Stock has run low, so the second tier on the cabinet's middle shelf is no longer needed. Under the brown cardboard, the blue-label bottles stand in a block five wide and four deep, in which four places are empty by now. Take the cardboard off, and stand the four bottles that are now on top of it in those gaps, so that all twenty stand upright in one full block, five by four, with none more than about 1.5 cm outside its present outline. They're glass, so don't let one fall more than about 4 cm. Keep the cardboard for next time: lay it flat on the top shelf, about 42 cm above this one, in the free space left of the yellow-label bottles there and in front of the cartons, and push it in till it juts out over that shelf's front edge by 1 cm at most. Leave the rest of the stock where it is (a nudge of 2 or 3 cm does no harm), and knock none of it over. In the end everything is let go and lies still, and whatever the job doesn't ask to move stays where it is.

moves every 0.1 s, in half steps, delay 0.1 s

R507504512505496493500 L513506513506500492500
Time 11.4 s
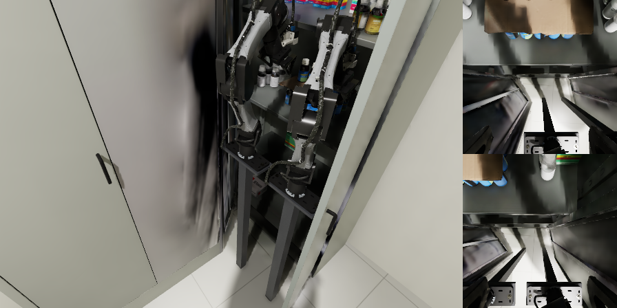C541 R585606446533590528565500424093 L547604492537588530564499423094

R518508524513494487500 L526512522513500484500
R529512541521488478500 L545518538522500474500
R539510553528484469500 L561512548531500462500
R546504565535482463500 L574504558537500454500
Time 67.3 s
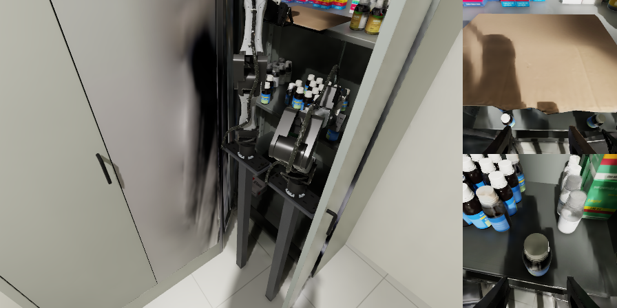C541 R602646466554555564576500435055 L550567510568548555564498423055

R548472564512498490500 L525494539506494501500
R535474552515496487500 L522492539506492501500
R520474533515496487500 L520494540504490502500
R514478523511496488500 L520496540504490502500
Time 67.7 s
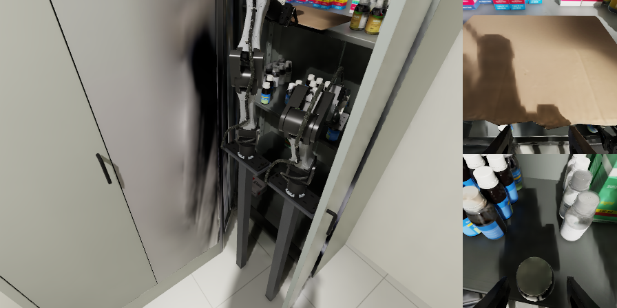C541 R608649473553557563576501435055 L556567513569548554562498422055

R507482515508498491493 L520496540504490502500
R506488511505498493493 L518492537506490501500
R504492507502498496492 L509490529506490501500
R504494507 L499488521506490501500
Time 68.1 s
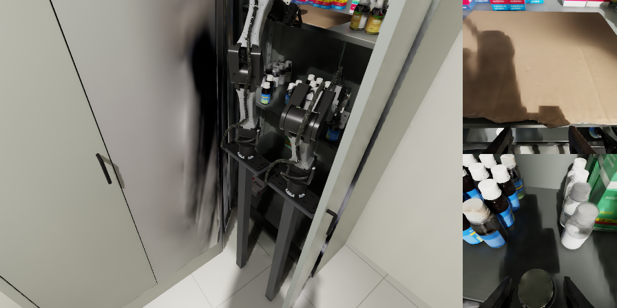C541 R609647475554553565576501435048 L560569517568549554563497422055

R502494506502498496494 L485484507507494499500
R502494506 L469480494507494499500
R503494503500500497460 L458472480507496499500
R500500500500500500460 L451464463506498501500
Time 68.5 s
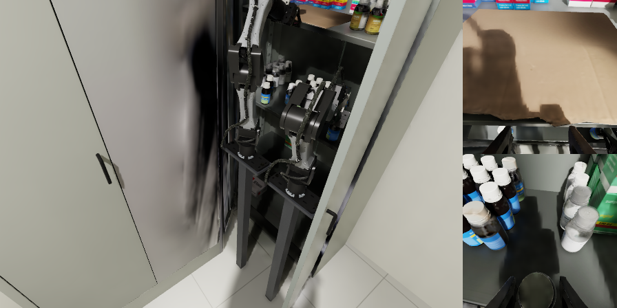C541 R609647476555552566577500436029 L557568518566549556566497425055

R500502500500500500472 L467468460506502501500
R500502500500500500472 L485482466504504502500
R497472497500500500472 L498502478500506503500
R495442494 L497504487
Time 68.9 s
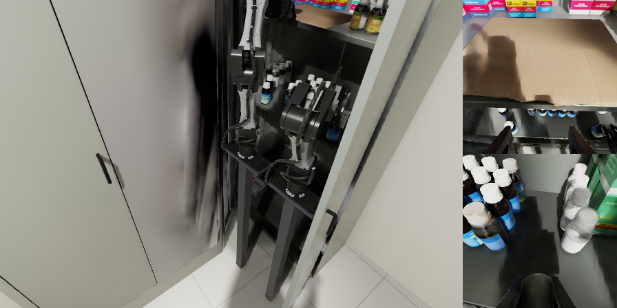C541 R609647476555552566577500436028 L553564515567547558566499425055

R496440493 L497500490
R494416492509500492490 L495500491
R490406488515500487490 L496498493
R487398485520500483490 L498496494
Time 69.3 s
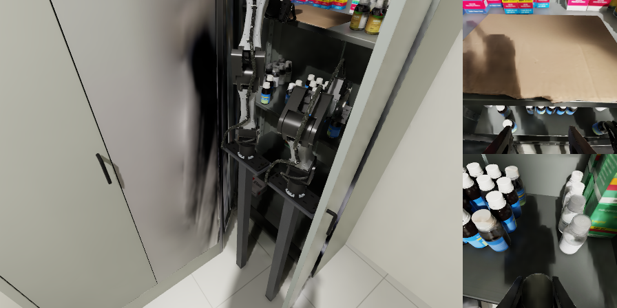C541 R608641474554552566577500436028 L553564514567548556565498424055

R486384483528500477490 L499494496
R484378484532500473490 L497494497
R487394485531502474490 L499494498
R487396482532502473490
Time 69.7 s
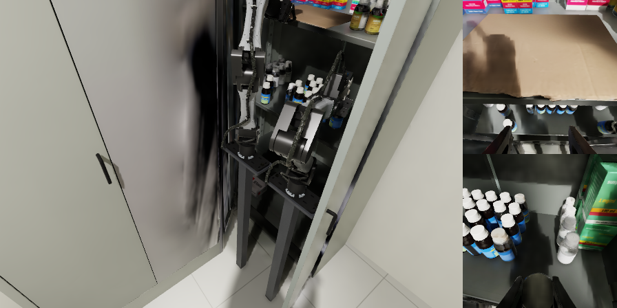C541 R606627472558539572578501437028 L553564513567548557565499424055

R486396480534504472490
R489408483532504473490
R492414515531498474490
R496422545528492477490
